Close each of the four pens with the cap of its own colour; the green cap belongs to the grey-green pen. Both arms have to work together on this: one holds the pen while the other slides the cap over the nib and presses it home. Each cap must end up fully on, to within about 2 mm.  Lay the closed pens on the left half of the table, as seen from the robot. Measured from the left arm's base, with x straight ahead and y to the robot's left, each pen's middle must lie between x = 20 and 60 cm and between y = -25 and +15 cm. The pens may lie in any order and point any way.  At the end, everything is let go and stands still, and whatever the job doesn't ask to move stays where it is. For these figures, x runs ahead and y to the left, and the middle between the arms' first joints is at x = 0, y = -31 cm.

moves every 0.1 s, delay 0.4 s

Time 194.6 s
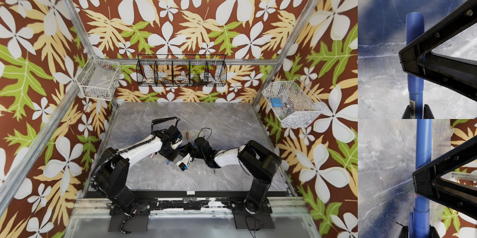C551 R498705352418546534461412527017 L492705341519598510580490441011

R500499502 L495505493
R511493498 L495505494
R522487493 L495505494
R522490499499501496520 L481505494498504502490
R517495509498501491520 L468505495499508502490
R511504518496501487511 L456502497501512502490
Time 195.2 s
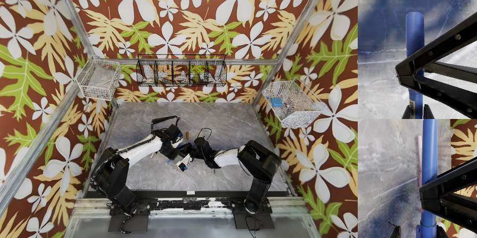C551 R498705351418546534461412527030 L493704343520597512580490441011

R509506522495501484500 L455497499502515501490
R509507523495502483500 L458495499503518500490
R509511516495502485500 L471497497501516500490
R512518515494502483500 L470499495501517500490
R515521517493503481500 L468499495501518500490
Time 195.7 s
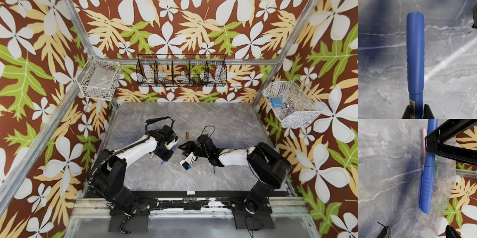C551 R503702354423554534454416529049 L480706342517598510577493436011

R515518523493504480500 L459499495501518500490
R513514519495504484500 L469498495501515499490
R514515517495503483500 L471499494501517499490
R516517517494503481500 L469500494500518499490
R516516522494504480500 L462500495500519499490
